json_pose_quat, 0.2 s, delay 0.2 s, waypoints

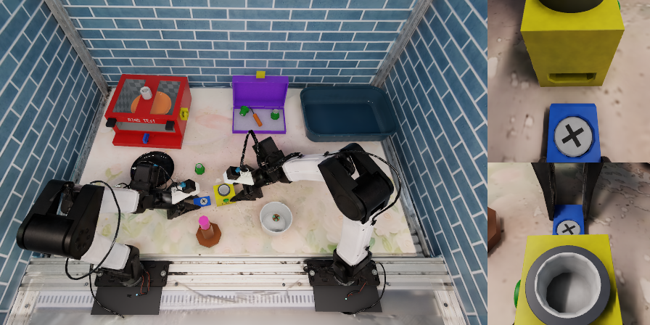R 244 20 40, -18 81 -56, 98 22 0, 50. L 217 140 13, 16 -79 -59, -98 -20 0, 31. Camera -118 -8 833, 51 -1 -86, -1 -100 1
{"right": {"position": [0.244, 0.020, 0.040], "rotation": [0.366, -0.554, -0.688, -0.292], "gripper": 0.050}, "left": {"position": [0.217, 0.140, 0.013], "rotation": [0.288, 0.692, -0.562, 0.350], "gripper": 0.031}}

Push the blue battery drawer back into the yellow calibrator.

{"right": {"position": [0.244, 0.020, 0.041], "rotation": [0.368, -0.556, -0.686, -0.292], "gripper": 0.007}, "left": {"position": [0.220, 0.129, 0.023], "rotation": [0.284, 0.694, -0.562, 0.349], "gripper": 0.000}}
